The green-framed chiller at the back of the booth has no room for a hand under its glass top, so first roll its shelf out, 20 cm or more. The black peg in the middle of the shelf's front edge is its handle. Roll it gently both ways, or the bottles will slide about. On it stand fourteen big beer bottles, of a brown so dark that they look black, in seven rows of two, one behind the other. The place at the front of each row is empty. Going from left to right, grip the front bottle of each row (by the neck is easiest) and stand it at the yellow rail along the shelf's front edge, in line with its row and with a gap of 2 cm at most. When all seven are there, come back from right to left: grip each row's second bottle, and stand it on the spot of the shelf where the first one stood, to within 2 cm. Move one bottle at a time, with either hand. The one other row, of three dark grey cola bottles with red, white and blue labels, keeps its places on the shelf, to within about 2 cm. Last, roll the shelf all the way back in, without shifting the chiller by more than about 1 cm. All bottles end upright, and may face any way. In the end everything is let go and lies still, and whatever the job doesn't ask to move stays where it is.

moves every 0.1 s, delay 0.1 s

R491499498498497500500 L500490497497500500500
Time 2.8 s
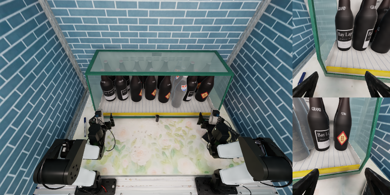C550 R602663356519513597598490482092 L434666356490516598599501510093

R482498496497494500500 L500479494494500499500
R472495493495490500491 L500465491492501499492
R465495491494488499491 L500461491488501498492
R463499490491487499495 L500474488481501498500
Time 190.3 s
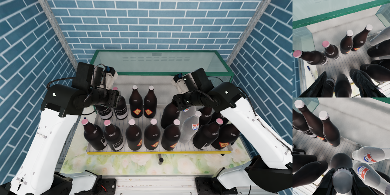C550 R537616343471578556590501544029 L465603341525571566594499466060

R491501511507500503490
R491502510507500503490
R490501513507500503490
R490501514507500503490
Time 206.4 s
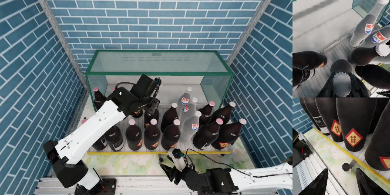C550 R523664288431546556570521568056 L510619344541573555581498442027

L511483518510498492490
L510482517510498492490
L509482515509499493490
L509483513508499493490
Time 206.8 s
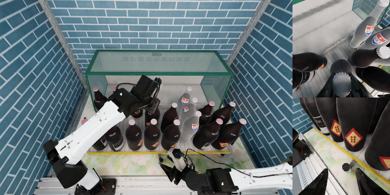C550 R523664288431546556570521568056 L511619345541571557582499442027

L509483511507500493490
L509484510507500494490
L510484510507500493490
L512490506506501495490
L514495502505502496490
L514500504504502497490
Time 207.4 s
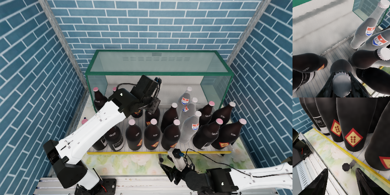C550 R523664288431546556570521568056 L511620345541571557582499443027

L514502506503502497490
L514502509502501497490
L514503512502501498490
L515506513501501498490
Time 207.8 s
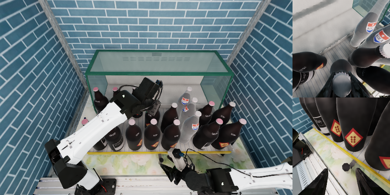C550 R523664288431546556570521568056 L512622344540573556581500442027

L515510513500501499490
L510520511498501502490
L505530508495500504490
L499541501490501507490
L493550493486501510490
L491549491485501511490
L491549491485501511490
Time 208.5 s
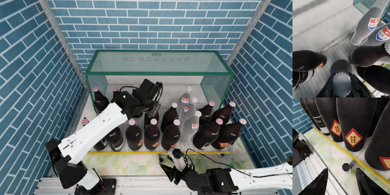C550 R523664288431546556570521568056 L511625344539574555581500442027

L492548491485501511490
L493548491485501511490
L493548491485501511490
L493548491485501511490
L493548491485501511490
L493547491485501511490
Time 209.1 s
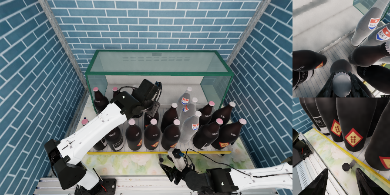C550 R523664288431546556570521568056 L510625344539574555582500442027

L494547490486501511490
L497535493489501508534
L499524496493501506534
L501515498495501504528
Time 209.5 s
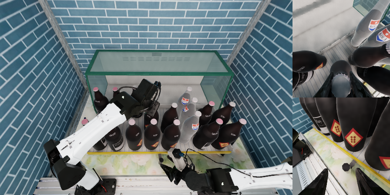C550 R523664288431546556570521568056 L511624345541571556582499442059

L500507498497501502500
L498501496497501502500
L496494494498501502500
L490481495500500500500
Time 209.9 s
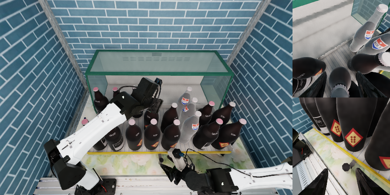C550 R523664288431546556570521568056 L514619348546565561581497442060

L485470498502500498500
L472479504498497501500
L463492509494495506500
L462510510489495510500
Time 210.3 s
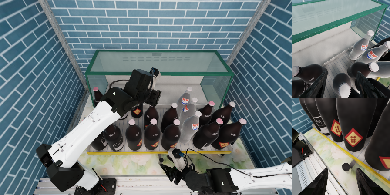C550 R523664288431546556570521568056 L508603353549553570584494445060

L461526509485496513500
L462537509483496514500
L464544510481497514500
L468544507481497514500
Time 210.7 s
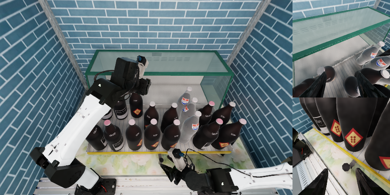C550 R523664288431546556570521568056 L496598360542552574588496453060

L473540503482499512500
L478538499483500511500
L481538497483500510500
L485538496483500509500
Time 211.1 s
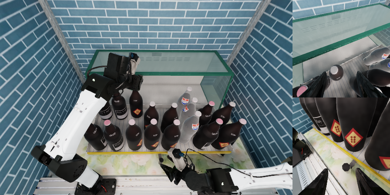C550 R523664288431546556570521568056 L488598365537554576590499457060

L489539495483501509500
L492542494482501509500
L494545494481501509500
L495547494481501509500
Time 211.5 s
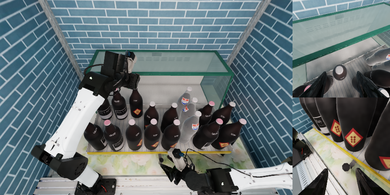C550 R523664288431546556570521568056 L485598367535555576591499459060

L495548494481501509500
L495546493481501508500
L496544491482502508500
L497543490482502508500
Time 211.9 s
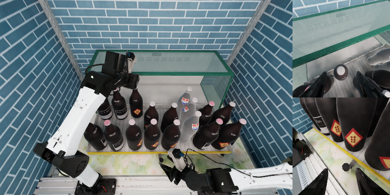C550 R523664288431546556570521568056 L485600368534557575591500459060

L498541489482502507500
L498541489482502507500
L498541489483501507500
L497537489484501507500
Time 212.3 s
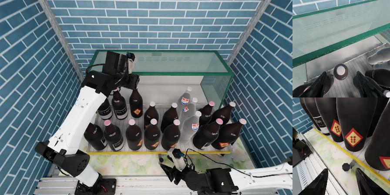C550 R523664288431546556570521568056 L485602368534559573591500458060

L496529487487501506500
L496521487489501505500
L496514488492500504500
L496510491494500503500
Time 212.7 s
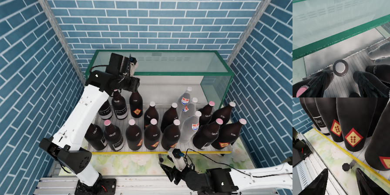C550 R523664288431546556570521568056 L485608367532566568591500458060

L497506494496500502500
L499502497
hold
hold
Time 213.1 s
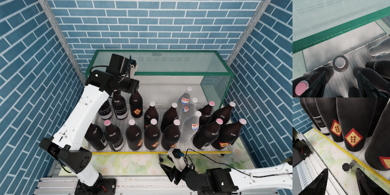C550 R523664288431546556570521568056 L484610365530570564591500458060

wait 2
L502508504499500500500
L502516508497499501500
L504529514494499503500
L505540519491499504500
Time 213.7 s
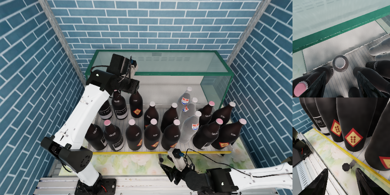C550 R523664288431546556570521568056 L484612366530572563591500458060

L504532515493499503500
L503526513495499502500
L501518510497499501500
L500511507498499501495
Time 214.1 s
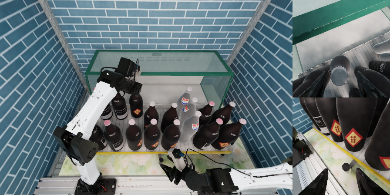C550 R523664288431546556570521568056 L486623371527578556591500458060

L499508507499499500495
L498502505500499500460
L498497503502499499460
L498496503502499499463
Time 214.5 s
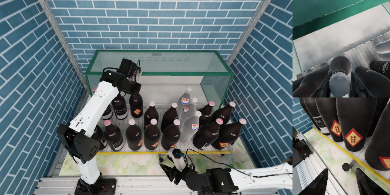C550 R523664288431546556570521568056 L486626372525580555591500458029

L500496502502500499472
L502476502508500496472
L504455502515500493472
L504455502515500494490
L503457503514500494490
L502457503514500494490
L502457503514500494490
L502456503514500494490
L502456503514500494490
L502457503514500494490
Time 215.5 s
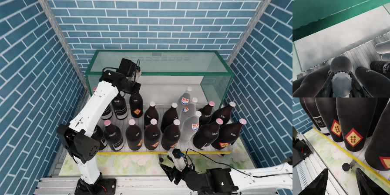C550 R523664288431546556570521568056 L486626372525580555591500458029

L503458504514500494490
L503459505514500493490
L504459505514500493490
L504457504514500493490
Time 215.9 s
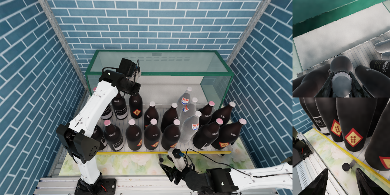C550 R523664288431546556570521568056 L485626371525581554591500458029

L504455504514500494490
L504458500513501494490
L505465497512501494490
L504474490510502495490
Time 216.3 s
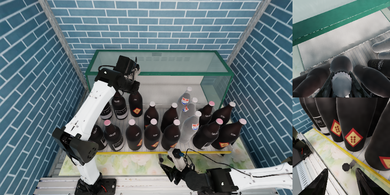C550 R523664288431546556570521568056 L485618368527577557591500458029

L504482486508502496490
L504490482506503497490
L505497481504503498490
L505502482504503498490
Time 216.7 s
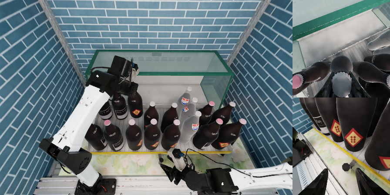C550 R523664288431546556570521568056 L484613359530576558589500455029

L506503484504503498490
L506502495505502497490
L507500500506502497490
L509500504506502496490
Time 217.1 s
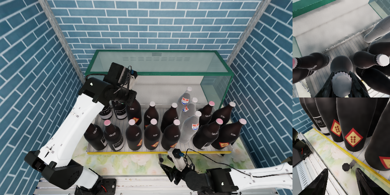C550 R523664288431546556570521568056 L483614347531578555587499451029

L510501505507502496490
L511501510507501496490
L511501512507501496490
L511501515507501496490
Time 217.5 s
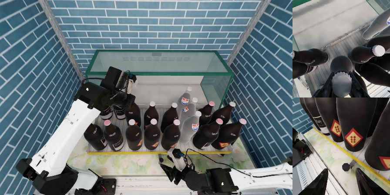C550 R523664288431546556570521568056 L482615343532578554586499450029

L512501514507501496490
L512501514507501496490
L513500516507501496490
L513501517507501496490
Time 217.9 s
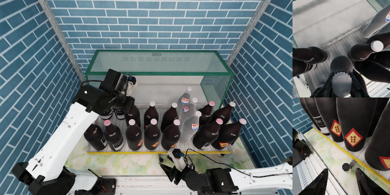C550 R523664288431546556570521568056 L482616340532578553586499449029

L512503518507501496490
L512503519506500496490
L513502520506500496490
L513500522507500496490
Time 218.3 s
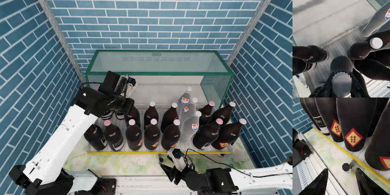C550 R523664288431546556570521568056 L482616339533578553586499448029

L513500522507500496490
L513500522507500496490
L513500522507500496490
L513498522507500496490
L512494520507500496490
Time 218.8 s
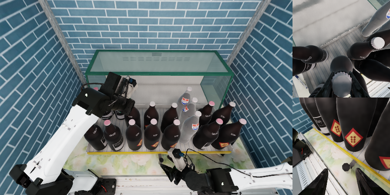C550 R523664288431546556570521568056 L482618339532579553586499448029

L511492519507500496490
L510492518507500496490
L509494516506500496490
L508495514505500497490
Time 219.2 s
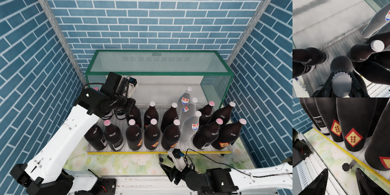C550 R523664288431546556570521568056 L483618341534577554586499448029

L507494513505500497490
L506492511505500497490
L505489510506500496490
L505488509506500496490
